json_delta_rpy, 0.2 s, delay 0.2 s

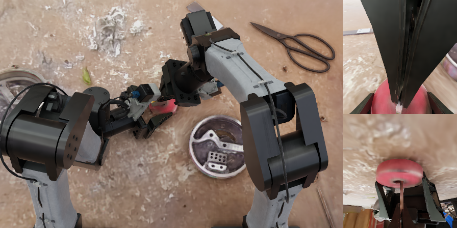R 319 3 58, -10 56 -82, -98 -19 -1, 3. L 320 6 16, 46 -83 -32, -87 -49 1, 68. Camera 0 -3 854, 33 -2 -94, -1 -100 2

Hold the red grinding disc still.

{"right": {"position": {"x": 4.4, "y": -14.5, "z": -1.9}, "rotation": {"roll": 0.0, "pitch": 0.3, "yaw": 0.1}, "grip": 0.00}, "left": {"grip": 0.29}}
